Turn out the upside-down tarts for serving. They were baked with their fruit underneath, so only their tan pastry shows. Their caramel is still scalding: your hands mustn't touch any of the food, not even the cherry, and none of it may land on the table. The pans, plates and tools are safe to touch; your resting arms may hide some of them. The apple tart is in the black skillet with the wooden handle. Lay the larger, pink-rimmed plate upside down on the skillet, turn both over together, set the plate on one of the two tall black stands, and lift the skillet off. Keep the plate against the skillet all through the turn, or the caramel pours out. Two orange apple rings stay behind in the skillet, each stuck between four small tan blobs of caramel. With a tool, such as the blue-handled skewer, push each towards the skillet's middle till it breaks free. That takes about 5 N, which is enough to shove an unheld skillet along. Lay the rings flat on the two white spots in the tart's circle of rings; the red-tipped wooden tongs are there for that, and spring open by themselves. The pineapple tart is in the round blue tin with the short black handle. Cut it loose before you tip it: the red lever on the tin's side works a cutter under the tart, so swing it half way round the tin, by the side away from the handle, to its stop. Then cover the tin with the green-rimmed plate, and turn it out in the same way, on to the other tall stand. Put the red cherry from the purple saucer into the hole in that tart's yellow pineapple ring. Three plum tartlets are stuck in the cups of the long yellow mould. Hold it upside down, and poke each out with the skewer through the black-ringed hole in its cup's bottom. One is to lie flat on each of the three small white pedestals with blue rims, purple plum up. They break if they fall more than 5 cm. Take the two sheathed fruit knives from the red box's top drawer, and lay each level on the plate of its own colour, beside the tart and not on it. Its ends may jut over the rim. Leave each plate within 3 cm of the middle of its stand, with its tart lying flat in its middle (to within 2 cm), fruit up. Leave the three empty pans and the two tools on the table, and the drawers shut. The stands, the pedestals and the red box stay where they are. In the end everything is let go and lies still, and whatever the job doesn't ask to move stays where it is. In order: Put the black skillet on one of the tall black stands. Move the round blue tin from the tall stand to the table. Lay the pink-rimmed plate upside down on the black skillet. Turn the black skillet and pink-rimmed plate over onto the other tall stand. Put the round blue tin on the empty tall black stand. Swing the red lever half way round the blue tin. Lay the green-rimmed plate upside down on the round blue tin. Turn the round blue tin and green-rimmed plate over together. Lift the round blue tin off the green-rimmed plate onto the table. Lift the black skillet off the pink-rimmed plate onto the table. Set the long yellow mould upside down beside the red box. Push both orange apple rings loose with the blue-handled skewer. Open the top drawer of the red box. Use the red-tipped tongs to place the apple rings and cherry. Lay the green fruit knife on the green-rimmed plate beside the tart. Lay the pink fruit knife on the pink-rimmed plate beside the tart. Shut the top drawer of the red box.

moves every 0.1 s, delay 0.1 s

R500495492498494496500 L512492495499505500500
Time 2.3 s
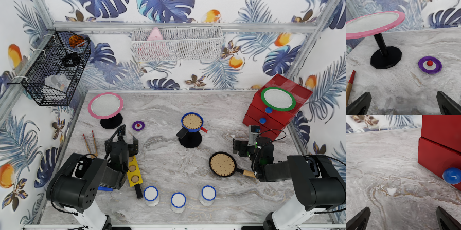C551 R587709377493548588600509503094 L445701378484532593598513512093

R501489484496489493500 L524484490497511499500
R500487483497488492500 L524481490498511499500
R499488481496486491500 L530480489497513498500
R496497477493484491500 L534488488493514500500
R496500476492483491500 L537489488492515500500
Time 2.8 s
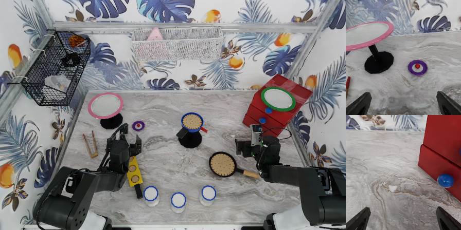C551 R589704374488550586599502513094 L452694375494533594599512502093

R496498476493482491500 L540483491494516499489
R495497476493482490500 L540483491494516499489
R495496477493482490500 L540486490494516499494
R494494478494482490489 L542485490494516499488
R495493479495481491489 L543484490494516499488
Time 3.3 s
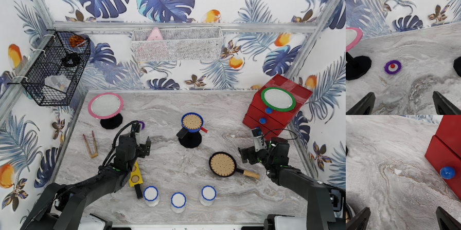C551 R590702365479560578594491532089 L469688371515541590597510479076

R495494479495481491494 L543483491494515499494
R495495478494481491491 L544482491495515499488
R494495478495481491491 L544483491495515499488
R495495478495481491495 L543484491495515498494
R495497476495481491491 L543486492495515498492
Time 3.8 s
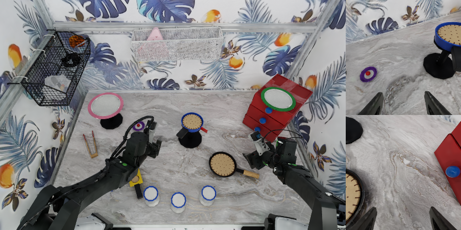C551 R590701359473567569586484548075 L485682368532545583592508461059

R496497476495481491491 L544490492494516499492
R495497477495482492495 L542493492494515499500
R495498475495480491491 L542493494494515499500
R495499474494479491492 L539494496495514499500
R496499477495482493500 L531495497496511499500
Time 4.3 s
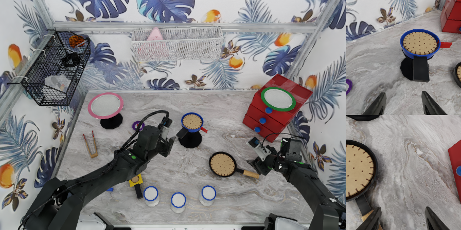C551 R591702351470575558573479565061 L501679366547550573583503444052

R495500476495482493500 L519496497497507499500
R495501476496482493500 L509496498499504499500
R495500477496483493500 L506495499
R496497484498487496500 L505494500
R497497487498489497500 L505494501
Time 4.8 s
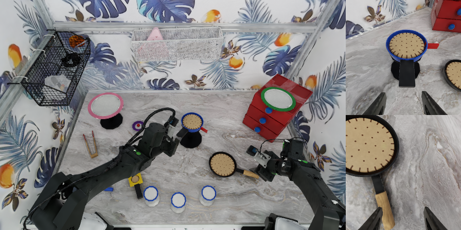C551 R591703343467582546555477580059 L506679365552552568579501439052

R498498488498491497500 L505494501
R497499488498491497500 L505494501
R498499488498491497500 L504494501
R499499488498492496500 L504494501
R499500489498492496500 L504495501
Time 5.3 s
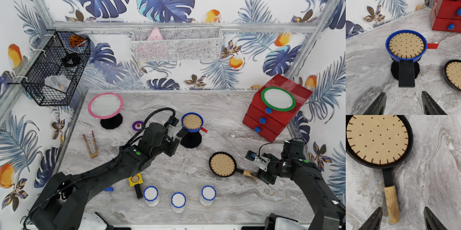C551 R591705340467585541547477585059 L506679365552552567579500439052

R499498492499494497500 L504495501
R499497494499496499500 L504495501
R499496496 L504495501
R498495496 L504495501
R499495497 L504495501
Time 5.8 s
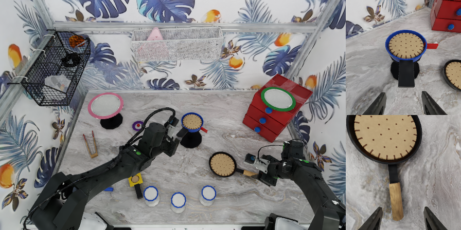C551 R591705339467586539542477588059 L506679365552552567579500438052

R499495497 L503495501
R499495498 L502497500
R499495498
R499495498
R499495498
R499495498
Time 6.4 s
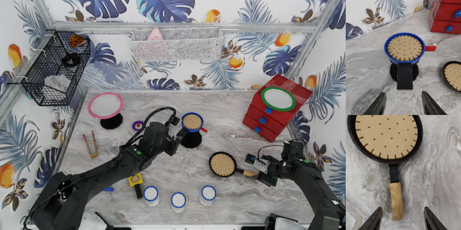C551 R591705338467586538542477588059 L507678365553551567578500438052

R498495499
R498496499
R498498499
R498499499
R498499500
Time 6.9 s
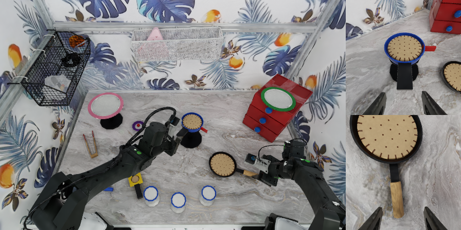C551 R591704338467586538542477588059 L507678365553551567578500438052

R498499500
R498499500
R498499500
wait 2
R496507500496498502500 L504506506499500502500
R493515500492496503500 L508511510498500503500
R494515500492496503500 L508511510498500502500
R492517500491496503500 L507511509498500502500
R492514502492496503500 L506508508498500502500
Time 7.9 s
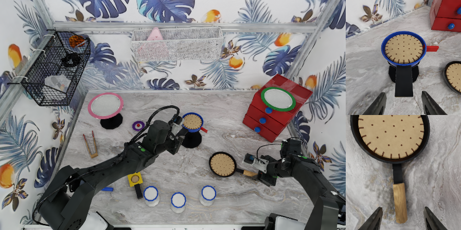C551 R590708338465588531540485590059 L510681367552554566578501437052

R491515503491495503500 L507506510
R494511501494497503500 L504505506
R494509500495497502500 L503507504
R494509500495497502500 L503505504499499501500
R493511500494497503500 L504506506
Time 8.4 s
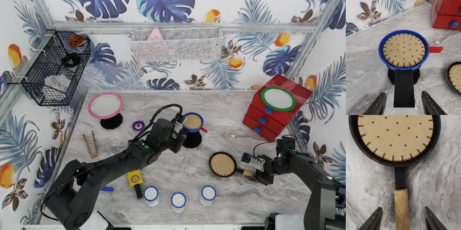C551 R588712339462590523538492592059 L512683370552556565578501437052

R494510499495497503500 L504504506
R494510499495497503500 L503505506499499501500
R493509500495497502500 L503505507
R493508500496497502500 L502504506
R495506499497498502500 L500504504
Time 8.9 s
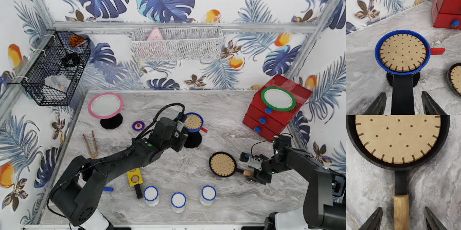C551 R587715340460590517535498594059 L514684372552557564578501437052

R497505499 L499502502
R497504499 L499501502
R497504499 L499501502
R497504499 L499501502
R497504499 L499501502
R497504499 L499501502
R497504499 L499500502
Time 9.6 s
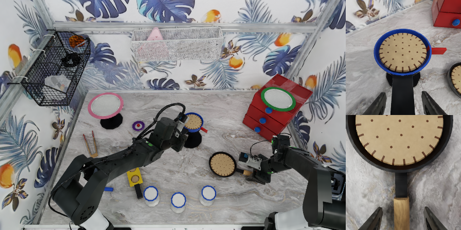C551 R587715340460590515535499594059 L514685372551557564578501437052

R497503499
R498501500
hold
hold
hold
R499501500500500500460 L500500501500500500460
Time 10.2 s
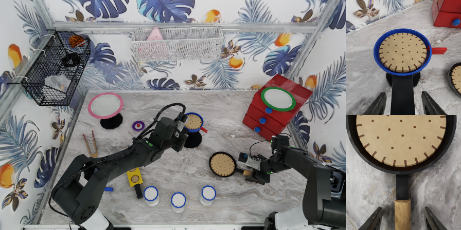C551 R586716340459590514534501594059 L514685372551557564578501437052

R499501500500500500460 L500500501500500500460
R500500500500500500461 L500500501499500500468
R500501499500500500480 L500500500499500500473
R500501499500500500481 L499500500499500500473
R500501499500500500481 L499500500500500500473
